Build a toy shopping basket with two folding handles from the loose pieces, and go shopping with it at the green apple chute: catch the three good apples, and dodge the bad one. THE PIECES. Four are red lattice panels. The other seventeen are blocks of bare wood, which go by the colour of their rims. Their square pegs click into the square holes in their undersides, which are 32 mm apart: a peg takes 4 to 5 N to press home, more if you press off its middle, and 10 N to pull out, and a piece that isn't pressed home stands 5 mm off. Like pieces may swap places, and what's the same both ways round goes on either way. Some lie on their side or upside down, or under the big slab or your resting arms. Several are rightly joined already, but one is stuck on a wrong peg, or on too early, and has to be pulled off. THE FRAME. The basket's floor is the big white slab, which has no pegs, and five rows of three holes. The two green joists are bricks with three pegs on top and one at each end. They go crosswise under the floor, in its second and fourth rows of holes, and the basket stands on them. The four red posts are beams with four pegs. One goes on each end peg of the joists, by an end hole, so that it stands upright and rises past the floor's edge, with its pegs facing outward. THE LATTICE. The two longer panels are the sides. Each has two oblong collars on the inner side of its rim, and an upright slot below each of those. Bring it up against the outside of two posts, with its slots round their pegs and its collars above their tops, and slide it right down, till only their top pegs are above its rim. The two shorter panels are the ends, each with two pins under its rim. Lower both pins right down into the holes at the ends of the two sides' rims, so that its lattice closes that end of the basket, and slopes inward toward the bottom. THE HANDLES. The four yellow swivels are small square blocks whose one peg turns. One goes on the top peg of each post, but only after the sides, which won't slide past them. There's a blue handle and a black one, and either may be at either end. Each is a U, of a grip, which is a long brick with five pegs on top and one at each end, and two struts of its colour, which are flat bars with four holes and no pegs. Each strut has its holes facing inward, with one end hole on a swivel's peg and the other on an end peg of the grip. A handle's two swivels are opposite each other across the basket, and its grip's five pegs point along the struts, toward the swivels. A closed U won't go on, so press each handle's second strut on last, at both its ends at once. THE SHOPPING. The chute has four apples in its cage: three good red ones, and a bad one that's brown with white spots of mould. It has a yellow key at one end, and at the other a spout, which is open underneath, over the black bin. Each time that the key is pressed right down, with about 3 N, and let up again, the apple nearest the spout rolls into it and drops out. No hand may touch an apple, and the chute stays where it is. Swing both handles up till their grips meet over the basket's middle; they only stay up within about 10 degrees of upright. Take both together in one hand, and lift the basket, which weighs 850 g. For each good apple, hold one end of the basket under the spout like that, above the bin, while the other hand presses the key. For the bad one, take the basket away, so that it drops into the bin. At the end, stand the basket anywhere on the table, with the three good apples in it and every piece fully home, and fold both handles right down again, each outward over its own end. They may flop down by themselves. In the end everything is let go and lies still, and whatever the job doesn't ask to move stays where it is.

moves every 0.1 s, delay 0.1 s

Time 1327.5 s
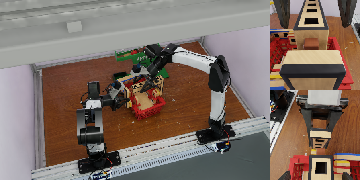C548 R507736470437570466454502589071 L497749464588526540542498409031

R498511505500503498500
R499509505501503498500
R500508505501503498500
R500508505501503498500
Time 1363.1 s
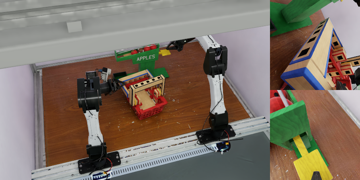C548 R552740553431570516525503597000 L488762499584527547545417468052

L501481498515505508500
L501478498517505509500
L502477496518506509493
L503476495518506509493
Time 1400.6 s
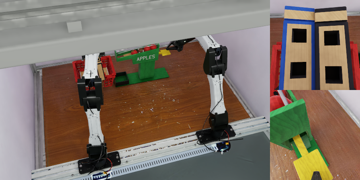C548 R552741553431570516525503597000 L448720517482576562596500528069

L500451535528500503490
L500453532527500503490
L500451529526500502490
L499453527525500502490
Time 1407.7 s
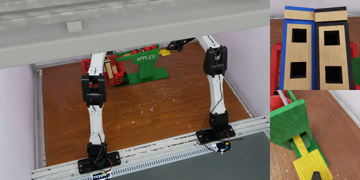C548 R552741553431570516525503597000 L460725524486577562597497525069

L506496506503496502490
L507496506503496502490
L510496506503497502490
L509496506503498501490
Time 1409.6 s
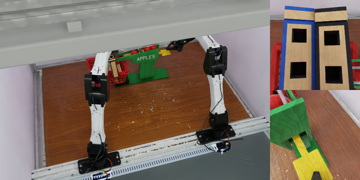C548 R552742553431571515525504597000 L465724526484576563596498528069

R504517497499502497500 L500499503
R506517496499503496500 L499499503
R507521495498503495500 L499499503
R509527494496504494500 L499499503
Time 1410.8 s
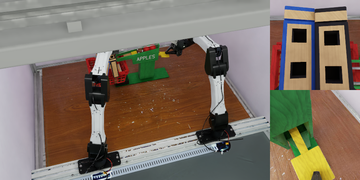C548 R551748552430569517525501597000 L465724526482575563596499529069

R508510495494503494500 L500499502
R506499497496503495500 L499500502
R504489498497502497500
R503485499498502498500
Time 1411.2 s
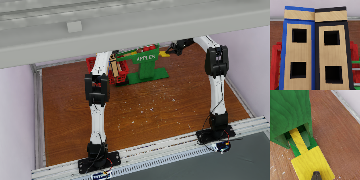C548 R552746553430570518525501597000 L466724526482575564596498529069

R501484499499501499500
R501493498
R501499499497501499500
R501503499497501499500
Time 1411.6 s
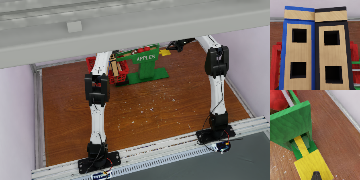C548 R552740552430569519526499597000 L466724527482575564596498529069

R501505500497501499500
R501504501
R501503501
R501502502
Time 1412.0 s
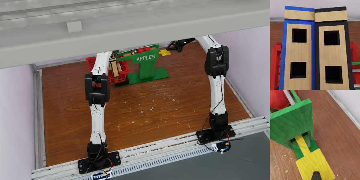C548 R552741552431570518526501597000 L466724527482575564596498529069

R501502502
R501501502
R501502502
R500502502
R501502502
R501502502
R501502502
R500502502
R501502502
R501501502
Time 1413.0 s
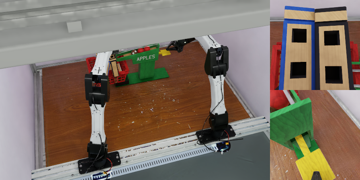C548 R552741552431570518526501597000 L466724527482575564596498529069

R501501501
hold
hold
hold
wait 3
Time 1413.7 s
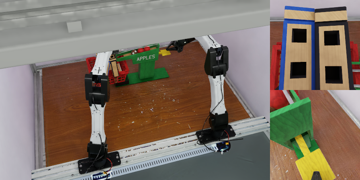C548 R552741552431570518526501597000 L466724527482575564596498529069

hold
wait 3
L494499498
L488499496
L479499493
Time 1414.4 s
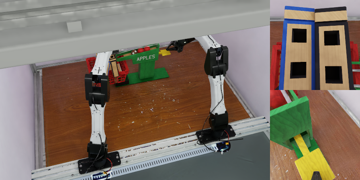C548 R552741552431570518526502596000 L465725527482575564596499529069

L469494490
L465487489503501499490
L470479489505502499490
L479475492506504499490
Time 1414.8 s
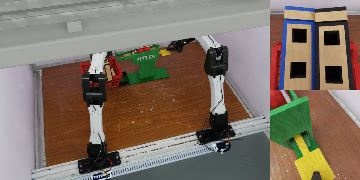C548 R552741552431570518526502596000 L454730524479578559595501532069

L493476495506505498490
L498481497506506498490
L501485497505506497490
L500486496504505497490
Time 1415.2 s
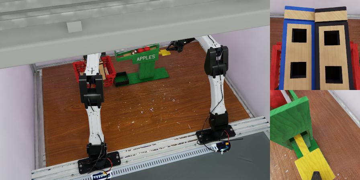C548 R552741552431570518526502596000 L448728523478577560594501533069

L498485496504504497490
L497484496504503498490
L496484496504503498490
L497484495504504498490
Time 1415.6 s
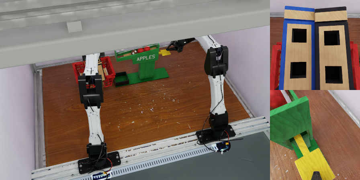C548 R552741552431570518526502596000 L446728522479577560595500532069

L498483495505504498490
L500483495505504498490
L502483497505504498490
L504483499505504498490
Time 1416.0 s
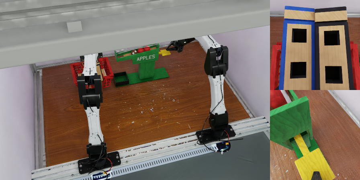C548 R552741552431570518526502596000 L444729521479577560595501532069

L506483499505504498490
L506483499505504498490
L506483499505504498490
L506483499505504498490
L505483499505504498490
L505483499505504498490
L505484499505503498490
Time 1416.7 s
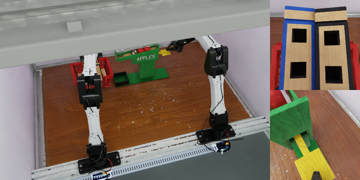C548 R552741552431570518526502596000 L444728521480577561595500531069

L504487500504502498490
L503489500503502498490
L503490500503502498490
L503490500503502498490
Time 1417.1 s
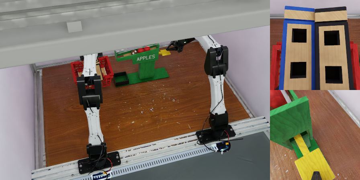C548 R552741552431570518526502596000 L444727521481576562595500530069

L503490500503502498490
L503490500503502499490
R500507500500500499500 L503490500503502499490
R502514499499501498500 L502490500503502498490
R503521498498501497500 L502490500503502499490
R504526497496501497500 L502490500503502499490
R503525497497501497500 L503490500503502499490
R505528496496501496500 L503490500503502498490
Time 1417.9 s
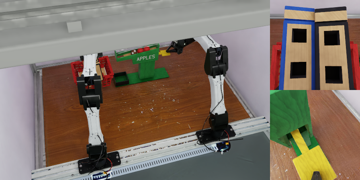C548 R552745552432571517527503596000 L444727521481576562595499530069

R506532496495501495500 L503490500503501498490
R507534495495502495500 L503490500503502499490
R507531495495502495500 L503490500503502499490
R507528494495502494500 L502490500503501499490
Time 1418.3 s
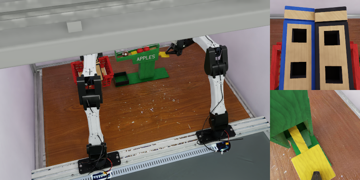C548 R552748552431570516526503597000 L444727521481576562595499530069

R508528495494502493500 L502490500503501498490
R508528495494502493500 L502490500503501498490
R508528495494502493500 L503490500503502498490
R508528495494502493500 L503490500503502498490
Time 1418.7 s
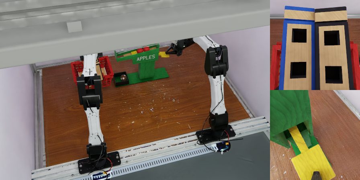C548 R552748552431570516526503597000 L444727521481576562595499530069

R507519496495502494500 L503490500503501499490
R506511497496502495500 L502490500503501499490
R504500498498501496500 L502490500503501499490
R503489500500501498500 L502490500503501499490
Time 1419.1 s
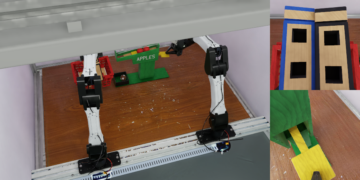C548 R552747552431570517526503596000 L444727521481576562595499530069

R501485500500500499500 L502490500503501499490
R500486499500500500500 L502490500503501499490
R501494498 L502490500503501499490
R501499497 L502491500503501499490
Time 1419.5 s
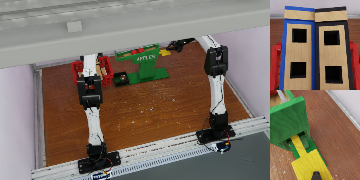C548 R552741553431570519526500596000 L444726521481576562595499530069

R501501497 L502493500502501499490
R500502498 L501495501
R500501498 L500498502
L500499502
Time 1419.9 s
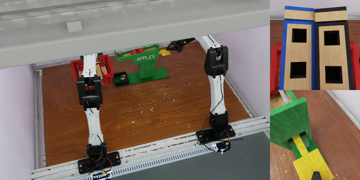C548 R552741553431570518526501596000 L445725521482575563596498529069

L500498502
L500499502
L506498504
L513498506
L524499509
L533498512
L538500513
L536505513
L526513512497498499490
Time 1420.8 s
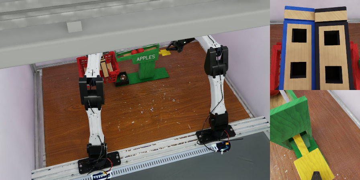C548 R552741553431570518526501596000 L454720522483573566596498527069

L515516511497497499490
L511515511497497500490
L509515511497496501490
L510514512497497501490
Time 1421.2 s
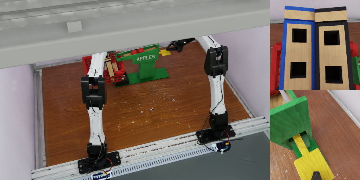C548 R552741553431570518526501596000 L460720523485573566596496526069

L511515512496497501490
L509515511496498501490
L508515510496498501490
L508515509496498501490
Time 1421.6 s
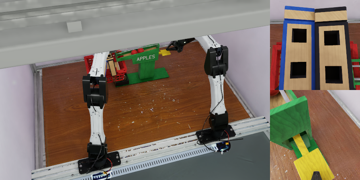C548 R552741553431570518526501596000 L463720524484573566596496527069

L509516509496497501490
L509515509497498501490
L508516509497498501490
L505516508497498501490
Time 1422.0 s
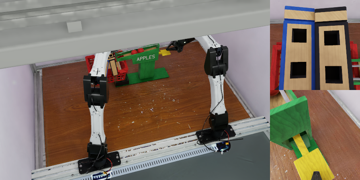C548 R552741553431570518526501596000 L465720525484573566596496527069

L503516508497498501490
L502516508497498501490
L502516508497498501490
L502516508497498501490
L502516508497498501490
L502516508497498501490
L502514508497498501490
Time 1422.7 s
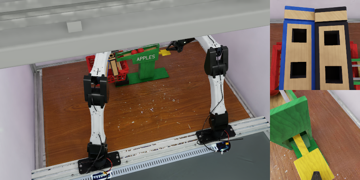C548 R552741553431570518526501596000 L465721525484574566596496528069

L501511506498499502490
L499504503
L498498500
L497497499
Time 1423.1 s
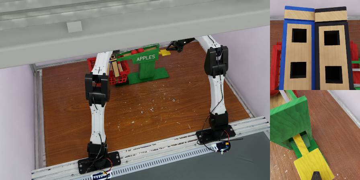C548 R552741553431570518526501596000 L467725527484575564596497528069

L497497499
L498497499
L498497499
R501507499499500499500 L498497499
R502514498498500498500 L498497500
R503521498497501498500 L498497499
R502522499498501498500 L498497499
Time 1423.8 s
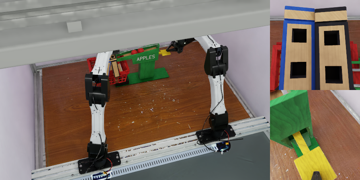C548 R552744552432571517527503596000 L466725527483575564596497528069

R503523499498501497500 L498497499
R505524498498501496500 L498497499
R507525498497502495500 L498497499
R508529497496502494500 L498498500
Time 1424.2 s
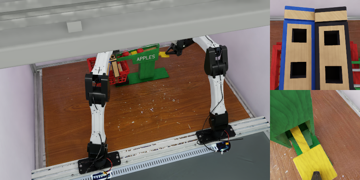C548 R552748551431571516526504597000 L466725527483575564596497528069

R508529497495502494500 L498498500
R508528497494502494500 L499498500
R508528497494502494500 L500498500
R508528497494502494500 L500498500
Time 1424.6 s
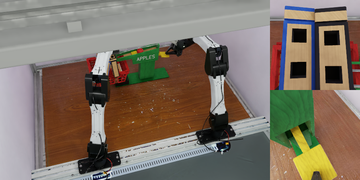C548 R552748551431570517526502597000 L466725527482575564596498529069

R508528497494502494500 L500498500
R508528497494502494500 L500498500
R507520498495502495500 L500498500
R505511499496501496500
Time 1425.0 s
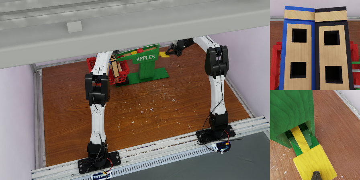C548 R552748551431570517526502597000 L466725527482575564596498529069

R504500500497501497500 L499498500
R503489502499501498500 L500498500
R501485502500500499500 L500498500
R500485502500500500500
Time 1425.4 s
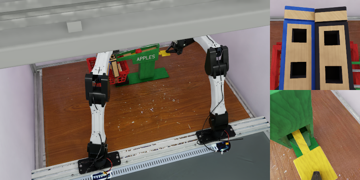C548 R552744552431570518526501596000 L466725527482575564596498529069

R500494501 L499498500
R500499501 L500498500
R500501502 L500498500
R500502502 L500498500
